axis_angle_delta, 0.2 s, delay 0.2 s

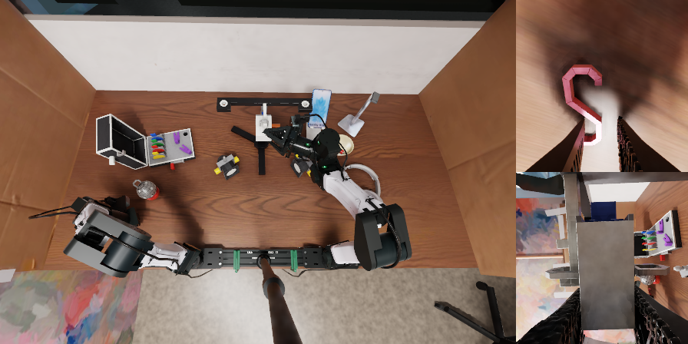R 373 -8 278, 35 94 0, 1 0 -100, 36. L 125 497 14, 0 0 -100, 42 -91 0, 26. Camera 26 39 902, 33 -2 -94, 0 -100 2

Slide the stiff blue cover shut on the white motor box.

right position: 0.3 -0.4 -0.3; rotation: -0.02 0.72 -0.70 0.7; gripper: 0.0
left position: 0.0 0.0 0.0; gripper: 2.5
